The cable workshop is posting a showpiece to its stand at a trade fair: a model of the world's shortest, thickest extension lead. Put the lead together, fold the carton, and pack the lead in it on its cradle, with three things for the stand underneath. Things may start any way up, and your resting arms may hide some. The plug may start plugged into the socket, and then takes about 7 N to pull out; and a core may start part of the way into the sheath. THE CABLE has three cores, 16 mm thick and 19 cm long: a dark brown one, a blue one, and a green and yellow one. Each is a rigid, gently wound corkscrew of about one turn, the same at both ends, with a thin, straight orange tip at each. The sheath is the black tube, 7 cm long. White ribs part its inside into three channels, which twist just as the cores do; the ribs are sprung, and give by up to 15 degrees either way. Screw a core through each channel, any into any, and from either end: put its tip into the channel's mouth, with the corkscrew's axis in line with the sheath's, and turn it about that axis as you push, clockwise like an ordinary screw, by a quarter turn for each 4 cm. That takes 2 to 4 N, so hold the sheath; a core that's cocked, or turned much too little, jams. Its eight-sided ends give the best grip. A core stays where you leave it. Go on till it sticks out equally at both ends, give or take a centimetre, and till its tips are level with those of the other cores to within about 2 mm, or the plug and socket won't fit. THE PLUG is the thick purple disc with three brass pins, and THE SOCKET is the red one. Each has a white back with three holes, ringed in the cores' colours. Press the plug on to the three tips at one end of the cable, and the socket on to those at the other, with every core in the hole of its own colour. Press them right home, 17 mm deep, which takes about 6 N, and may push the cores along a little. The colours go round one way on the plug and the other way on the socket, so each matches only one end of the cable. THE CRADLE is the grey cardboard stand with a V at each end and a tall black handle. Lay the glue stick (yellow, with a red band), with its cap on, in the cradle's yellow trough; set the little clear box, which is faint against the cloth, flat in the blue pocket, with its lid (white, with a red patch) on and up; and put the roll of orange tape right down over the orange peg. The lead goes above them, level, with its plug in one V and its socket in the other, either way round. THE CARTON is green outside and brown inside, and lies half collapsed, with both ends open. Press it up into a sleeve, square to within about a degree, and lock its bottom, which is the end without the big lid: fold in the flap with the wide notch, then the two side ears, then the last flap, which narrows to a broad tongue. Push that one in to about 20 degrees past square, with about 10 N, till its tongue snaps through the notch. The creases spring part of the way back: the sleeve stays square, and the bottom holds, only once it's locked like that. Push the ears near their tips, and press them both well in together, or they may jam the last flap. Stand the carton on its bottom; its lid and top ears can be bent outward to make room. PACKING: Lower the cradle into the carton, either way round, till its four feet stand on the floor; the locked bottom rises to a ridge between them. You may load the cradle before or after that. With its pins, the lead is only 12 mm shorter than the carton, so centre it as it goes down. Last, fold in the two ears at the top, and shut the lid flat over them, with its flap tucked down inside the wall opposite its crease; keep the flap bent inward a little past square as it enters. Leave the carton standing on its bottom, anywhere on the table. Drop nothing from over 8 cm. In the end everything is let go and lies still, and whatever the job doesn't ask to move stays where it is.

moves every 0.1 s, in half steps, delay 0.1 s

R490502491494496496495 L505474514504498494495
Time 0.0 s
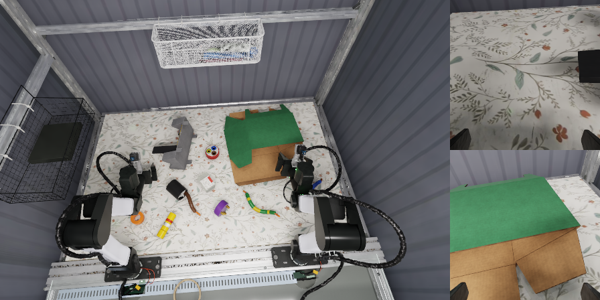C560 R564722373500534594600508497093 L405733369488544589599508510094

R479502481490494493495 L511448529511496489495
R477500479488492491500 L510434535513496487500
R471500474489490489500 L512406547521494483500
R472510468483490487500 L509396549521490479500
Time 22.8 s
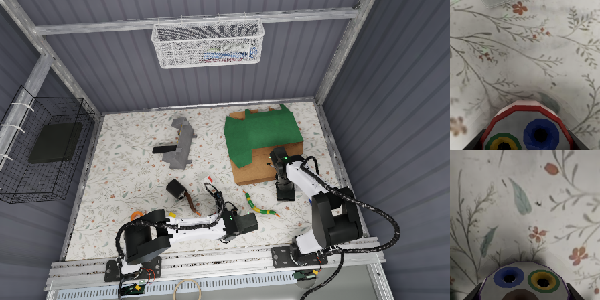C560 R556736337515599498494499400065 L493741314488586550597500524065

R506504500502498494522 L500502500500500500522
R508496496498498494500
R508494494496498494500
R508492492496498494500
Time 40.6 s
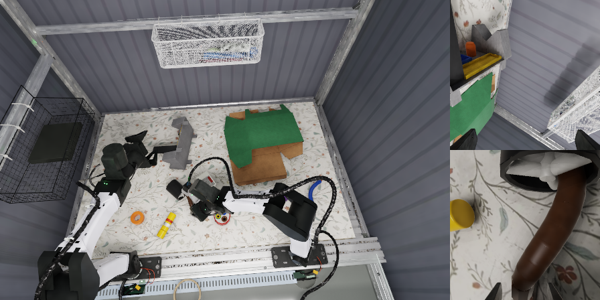C560 R465740317446584505556531577037 L429686371528533590472413541083

R485500509506502500500
R493498510
R499496510
R499496510
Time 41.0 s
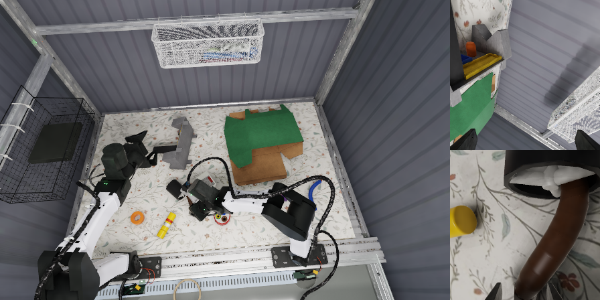C560 R464740318446584505556531577037 L429686371528533590472413541083

R499496510
R497496510
R499496510
R500496508
R500496508
R498496508
R498496508
R498496508
R498496508
R498496508
R498496506
R498496504
hold
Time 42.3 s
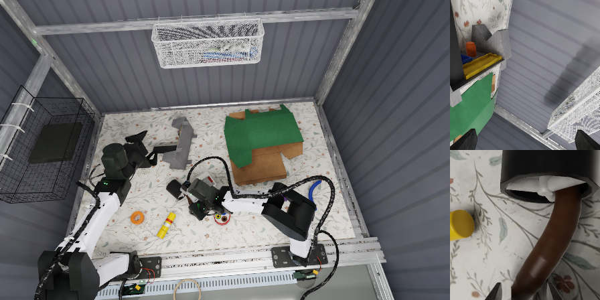C560 R464739319446584508557530577037 L429686371528533590472413541083

hold
hold
R500500498498500500464
R500500498498500500464
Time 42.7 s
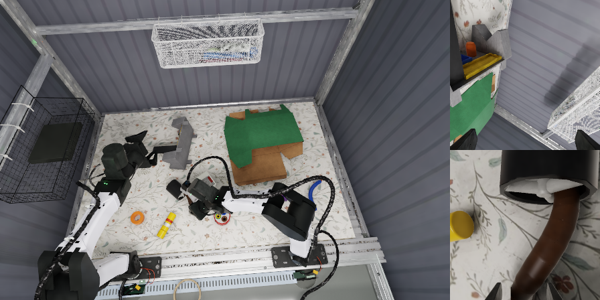C560 R464739319446584508557529577016 L429686371528533590472413541083

R500500498498500500485
R498498498498500502487
R498498498500500502487
R498498498500500502487
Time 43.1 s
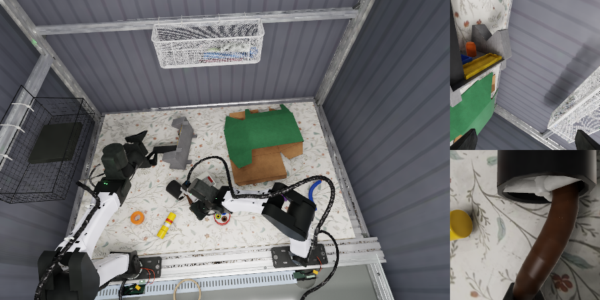C560 R464740319447584508557529577014 L429686371528533590472413541083

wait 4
R498476500
R496454500
R496432500
R498412500
R496392504504498508490
R493382510503496512490
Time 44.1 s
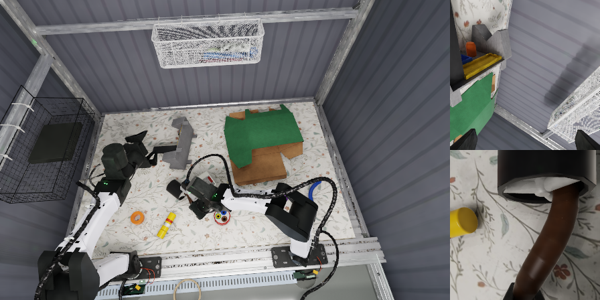C560 R465733318450586506559529576014 L429686371528533590472413541083

R492422534505486518490
R493468556507474522490
R497496554507474520490
R499504564515470525490
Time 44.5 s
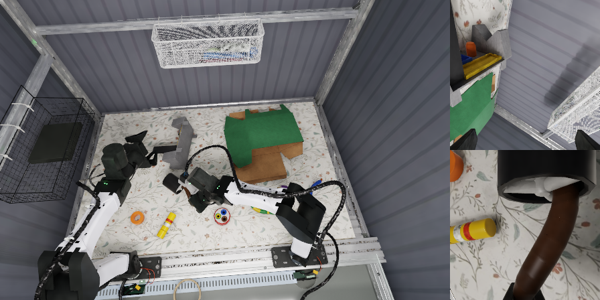C560 R466727325444583505553531579014 L429686371528533590472413541083

R499506566520462533490
R493498548518466531490
R501494556526468533490
R505486560534468536490
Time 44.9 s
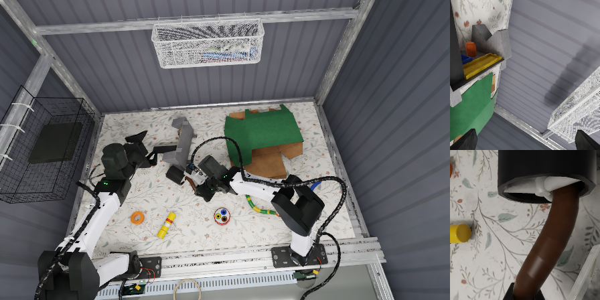C560 R469730335437578504542530586014 L429686371528533590472413541083

R512482569542466538490
R520478577548468539490
R524470577554470539490
R524462569558470537490
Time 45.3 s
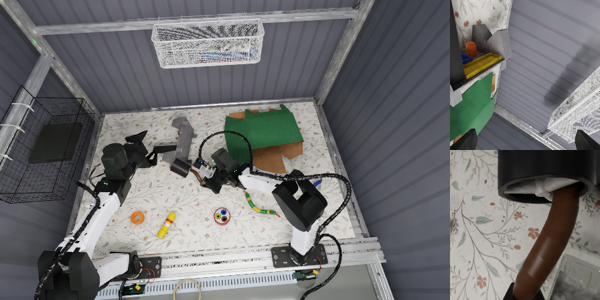C560 R475731346428568510530519594014 L429686371528533590472413541083

R527452563562470535490
R529446560564472533490
R531440554566474532490
R533436550569476530490
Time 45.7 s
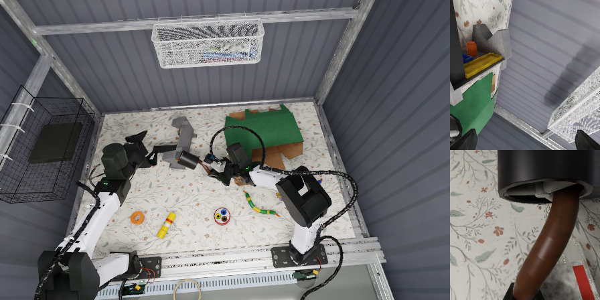C560 R482729356420557519522498598014 L429686371528533590472413541083

R534428544571478528490 L526500495500506500500
R536420542573480526490 L553500491500514500500
R536416536571482524490 L577500484498520498500
R536414530571482522490 L583500480498522498500
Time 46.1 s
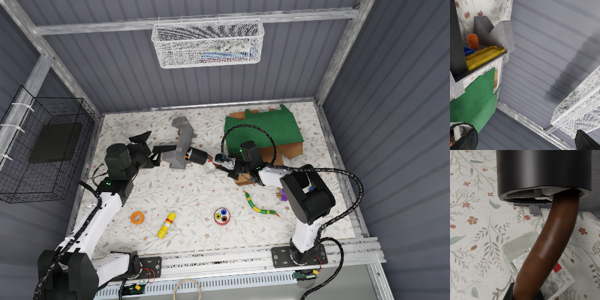C560 R490727364416546528518474595014 L436686370534534588475413543083

R525418519561484519490 L561500483498516498500
R523420513559484517490 L561500481498516496500
R527424511559486515490 L565500477498518496500
R526430509551486513490 L557500479498516496500
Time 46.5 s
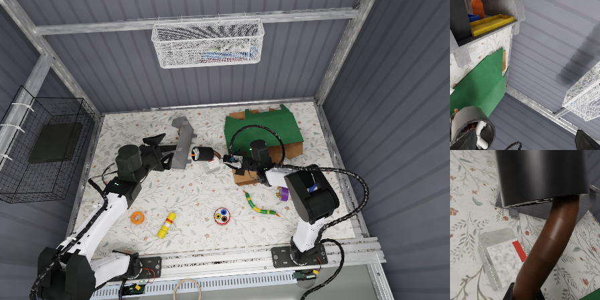C560 R495722368413536535516454587015 L447686366544534583480413546083

R530430510554488511490 L563502475498518496500
R532428508558488509490 L566502471498518496500
R528436501552490509490 L557500475498516496500
R530434500554490509490 L564500469496518496500
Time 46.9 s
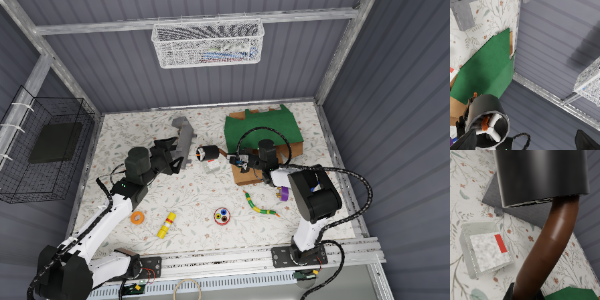C560 R500719371412528539515438577015 L459687362553534578485414548083

R532432500558490507490 L564500465496518496500
R528436497552490507490 L554500471496516496500
R530436496554492505490 L558500465496518498500
R530438494552492503490 L556500465498516498500
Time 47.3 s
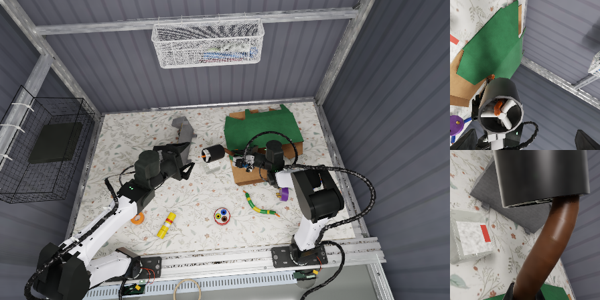C560 R505715373412520543515425564015 L469687356561534571489414550083

R528442491550492503490 L552500465496516498500
R526444491546492502490 L548500466496514498500
R521448489542494502490 L533500476496510498500
R519454487536494502490 L529500479496508498500
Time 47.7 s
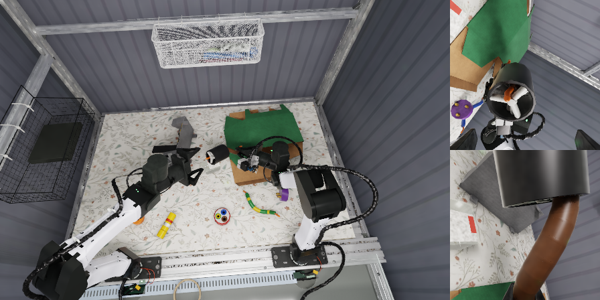C560 R509711374411513545513415551015 L477687350568534565494414551083

R517460489530494502490 L525500481496506498500
R515462491526494501490 L519498487498504498500
R513464491522496503490 L515498489498504498500
R511468489520496503490 L511498491
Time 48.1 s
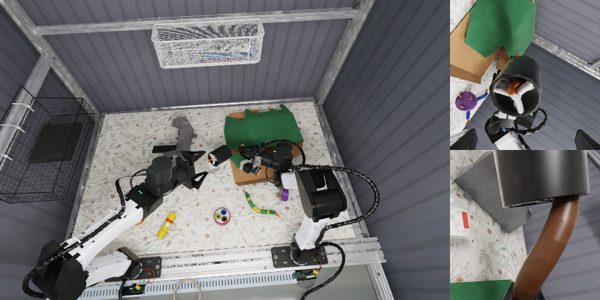C560 R510709374411509545512410543015 L481687347571534562496415552083

R513470489520496503490 L513498491498504498500
R513474489518496501490 L511498491
R511476491514498501490 L506498496
R509480490512498503490 L502498498
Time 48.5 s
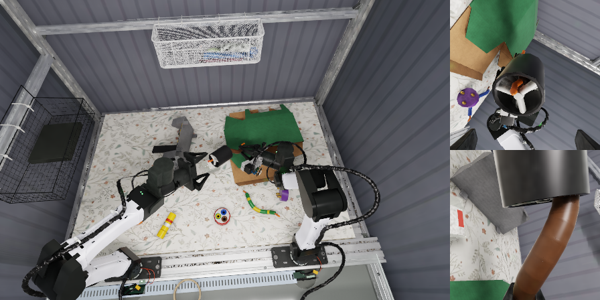C560 R511708374411507544512408538015 L483687346572534561497415552083

R504482492508498502490 L498496502
R500486492506498502490 L494494502
R500488492 L494494504
R500486492 L496494502
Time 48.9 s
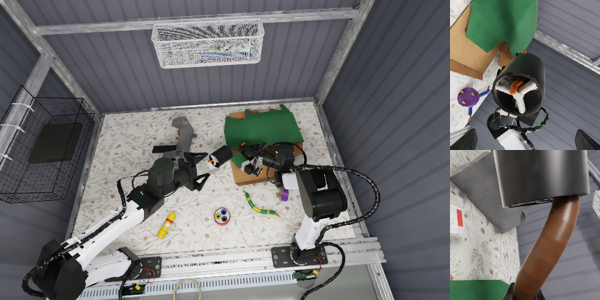C560 R511708374411506544512408537015 L483687346572534561497415552083

R502486494 L496494500
R504486494 L496494500
R504488494 L496496500
R502488494 L498494500
R502486494 L496494500
R502486494 L496494500
R502486494 L496494500
R502486494 L496496500
R504486494 L496496500
R502488494 L496494500
R500488494 L498494500
R500488494 L496494500
R500490494 L496494500
R500490494 L498494500
R500490494 L496494500
R502490494 L498494500
R500490494 L498494500
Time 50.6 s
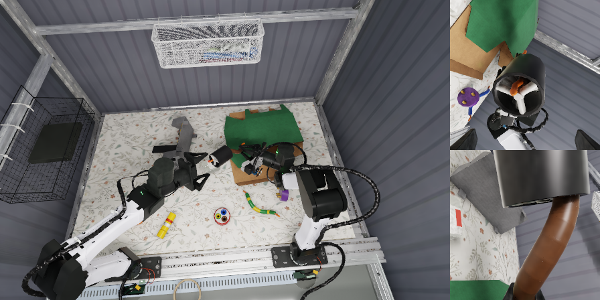C560 R511707374411506544512408537014 L483687346572534561497415552083

R500490494 L496494500
R500490494 L496494500
R500490494 L498494500
R500490494 L496494500
R500490496 L496494500
R500490496 L496494500
R500492496 L498494500
R500494496 L496496500
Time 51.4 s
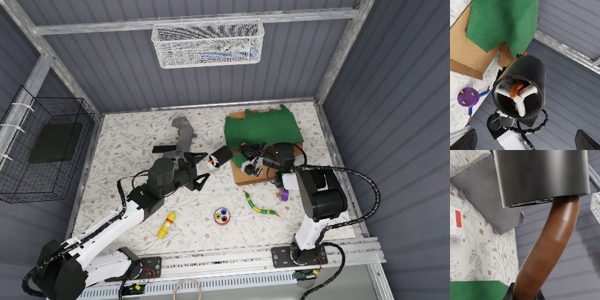C560 R511707373410506544512407536014 L483687346572534561497415552083

R500494496 L498494500
R500494498 L498494500
R500494498 L498496500
R502494498 L498494500
R500496498 L498494500
R500496498 L498494500
L498494500
L498494500
R502496500 L504508502508500502500
L512520505518500507500
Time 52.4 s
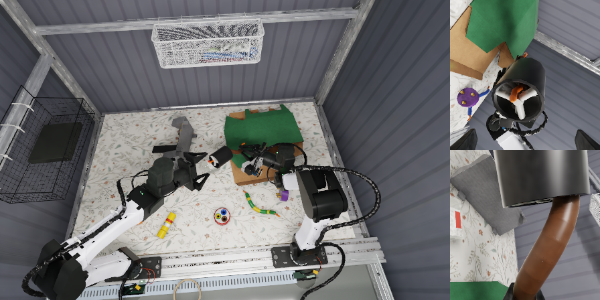C560 R511706373410505544512407535014 L482687346572534561496415552083

L518528509531500512500
L519534513541500516500
L521528517547500516500
L519516523553498515500
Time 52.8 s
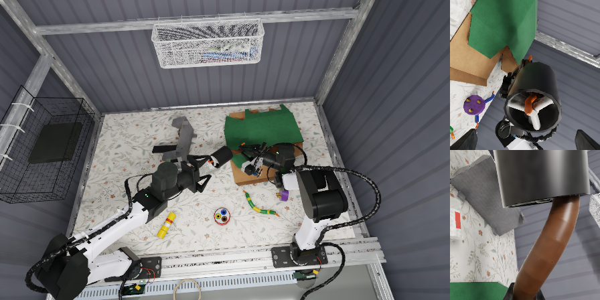C560 R511706373410505544512407536015 L485694347571532563503409542083

L523496529548498509500
L525484529538498504500
L523476527528498501500
L521476523522498499500
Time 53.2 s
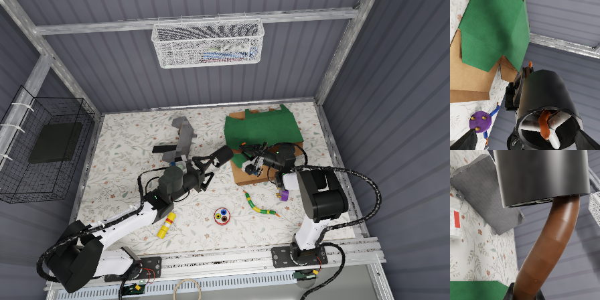C560 R512706374411505545513408536015 L487696350570525567507404528083

R496500498 L521478521516498499500
R496500498 L523478521514498499500
R492500494 L523480519512500499500
R490500491502494500490 L523480515510500499500
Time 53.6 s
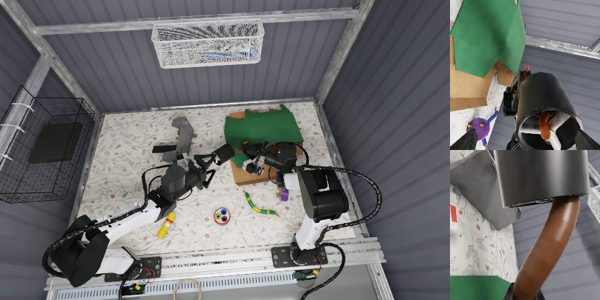C560 R513706375412505547514408536015 L488696353569523569507404526083

R489500489502492500490 L521482511510502499500
R489500489502492500490 L518482507510502499500
R489502489502494498490 L510478507510500499500
R488502491 L504474506510500497500
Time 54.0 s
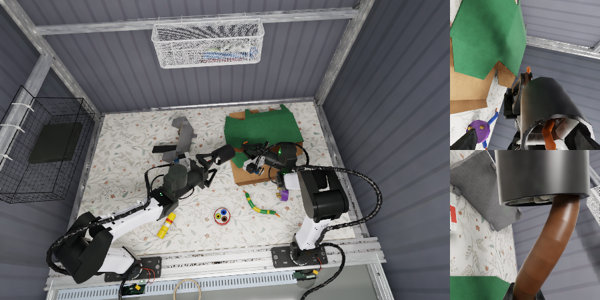C560 R513706374411505546514408536015 L490697353569524568508404526083

R490502493 L504474506510500497500
R490502493 L506472504510500497500
R492504494 L508474504510500497500
R492504494 L508472504510500497500
R492504494 L508472504510500497500
R492504494 L508474504510500497500
R492504494 L508474504510500497500
R492504494 L508472504510500497500
R494504496 L508474504510500497500
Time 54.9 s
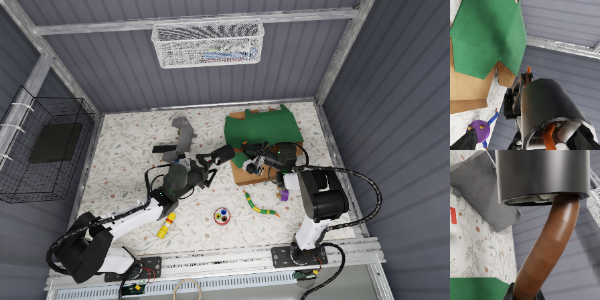C560 R512706374411504546513407535015 L490697353569524568508404526083

R496504496 L508474504510500497500
R496504498 L508472504510500497500
R496502498 L508472504510500497500
R496504498 L508474504510500497500
R498504498 L508474504510500497500
R498504498 L508474504510500497500
R498504498 L508472504510500497500
R498504498 L508474504510500497500
R498504498 L506474504510500497500
R498504498 L506474504510500497500
R498504498 L506474504510500497500
R498504498 L506474504510500497500
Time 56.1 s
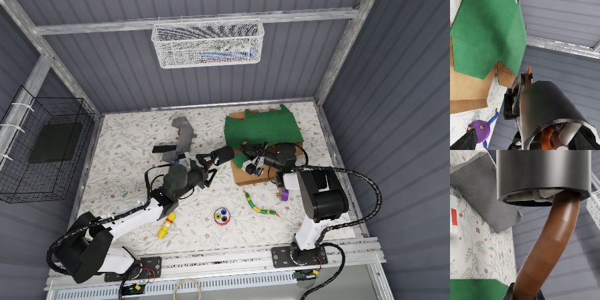C560 R512706374411504545513407535015 L490697353569524568508404526083

L506474504510500497500
L506474506508500496500
L504476504506500496500
L504480504506500496500
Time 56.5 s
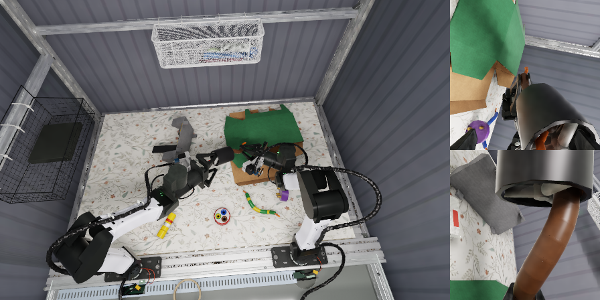C560 R512706373410505544513407535015 L490696353569523569508403524083

L504480504506500496500
L504480504506500496500
L504480504506500496500
L504480504506500496500
L504480504504500496500
L504482504504500496500
L502484502
L502484502
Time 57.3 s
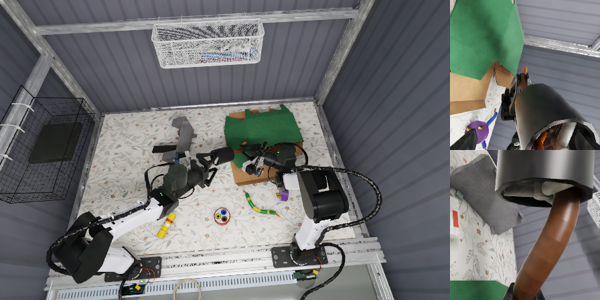C560 R512706373410505544513407535015 L490696353569522569508403524083

L502484502
L502484502
L502484502
L502484502
L502486502
L496484498
L490482491
L485480487
L479480481
L475480477
L473484475
L477490479
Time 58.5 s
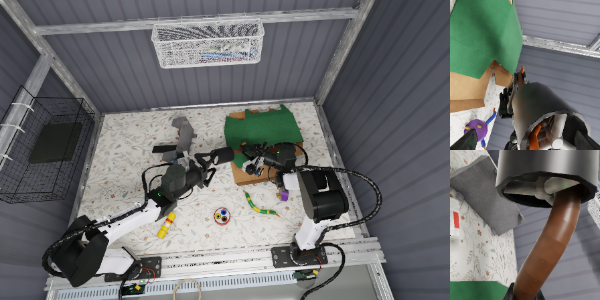C560 R512706373410505544513408536014 L488694352569522569507403523082

L479494479
R502496504 L477522477494500504500
R502492504 L477552479487500509500
R502492504 L477564479483500513500
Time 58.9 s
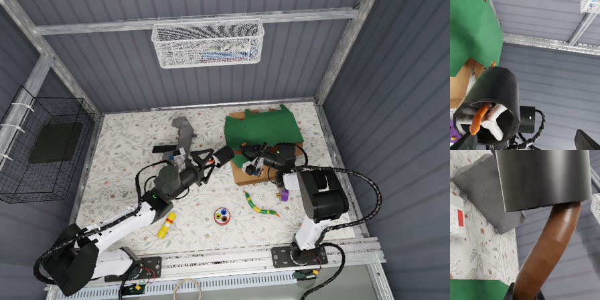C560 R512707373410506544511407536014 L487684351570511570501401514082

R502492502 L477568479483500513500
R502492504 L479570483481500513500
R502492504 L481574483481500515500
R502492504 L487574487481500515500
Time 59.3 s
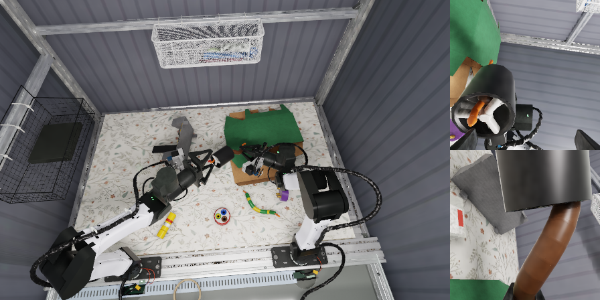C560 R512707373410506544511407536014 L486683350570510571500401513082

R502492504 L491576487481500515500
R502492504 L491576487481500515500
R502492502 L491576487481500515500
R502492502 L489576487481500513500
R502492502 L489576487481500513500
R502492502 L491568489481500513500
R502492502 L492556492483500511500
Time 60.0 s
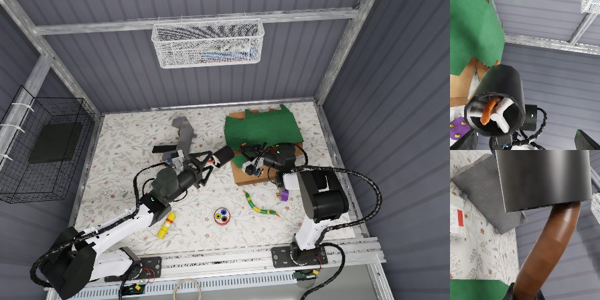C560 R512707373410506544511407536014 L486685349570512571501401515082

R500494502 L492556492483500511500
R500494502 L492556492483500511500
L494556492483500511500
L494552492485500509500
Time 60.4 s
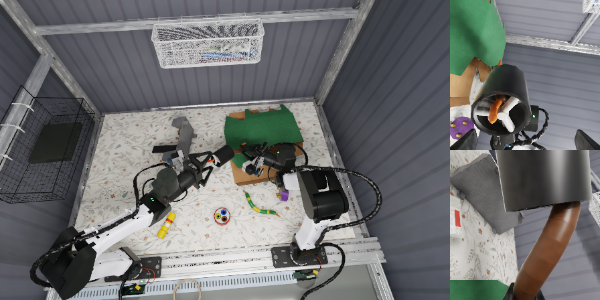C560 R512706373410505544512407536014 L486687349570514570503401517082

L494542494488500507500
L496530496492500506500
L496528496492500506500
L496526496492500506500
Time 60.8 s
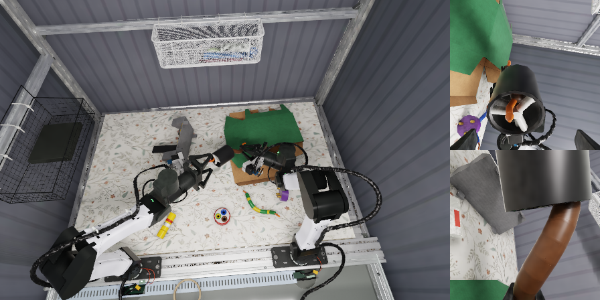C560 R512706373410505544512407536014 L485689349570516570504402518082

L496526496492500504500
L498524496494500504500
L498524496494500504500
L498524496494500504500
L496524496494500504500
L496522496494500504500
L496522496494500504500
L496522496494500504500
L496522496494500504500
L498522496494500504500
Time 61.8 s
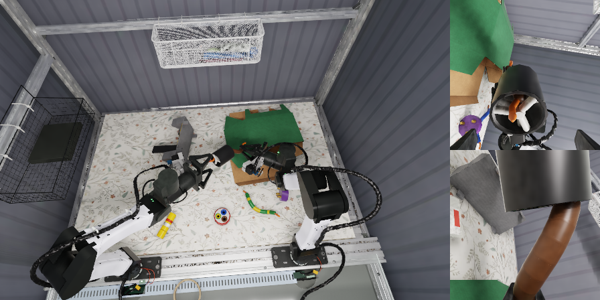C560 R512706373411505544512407536015 L485690349569517570505402519082

L498520496494500504500
L498514498
L498512500
L498510500
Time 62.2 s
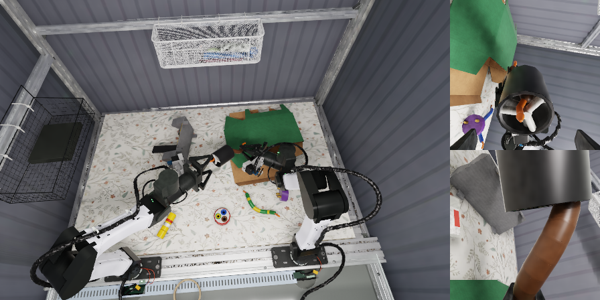C560 R512706373410505544512407536015 L485691348569519570506402520082

L500510498
L500508498
L500510498
L498510500
L498508500
L500508500
L500508498
L500508498
L500508500
L498508500
L498508500
L500508500
L500508498
L500508498
L500508500
L498508500
L498508500
L500508498
L500508498
L500508498498500500511
L498508500498500500511
L498508500498500500506
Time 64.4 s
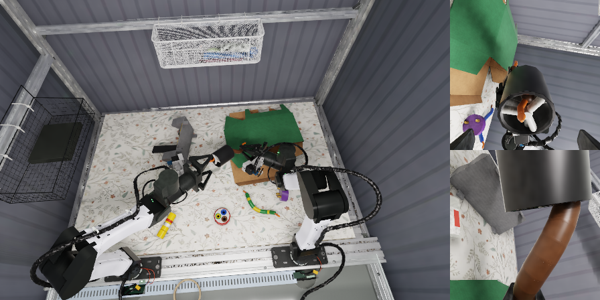C560 R512706373410505544512407536015 L485691348569519570506402521092

L500506500
L500504500
L500504500
L500504500
L500504500
L500504500
L500504500
L500504500
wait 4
